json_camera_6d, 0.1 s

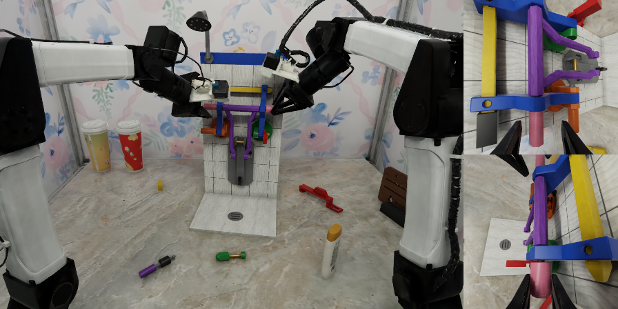R 113 -118 732, -67 51 54, 14 -63 77, 21. L -62 -122 743, 56 22 79, -10 97 -20, 41. Camera 484, 1 -92 -40
{"right": {"position": [0.113, -0.118, 0.732], "rotation": [-0.730, -0.586, -0.351, 0.137, -0.629, 0.765], "gripper": 0.021}, "left": {"position": [-0.062, -0.122, 0.743], "rotation": [0.819, -0.032, -0.573, -0.103, 0.974, -0.202], "gripper": 0.041}}

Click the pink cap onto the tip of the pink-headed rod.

{"right": {"position": [0.116, -0.116, 0.732], "rotation": [-0.738, -0.582, -0.342, 0.142, -0.629, 0.764], "gripper": 0.009}, "left": {"position": [-0.073, -0.133, 0.724], "rotation": [0.816, -0.034, -0.577, -0.091, 0.978, -0.186], "gripper": 0.041}}
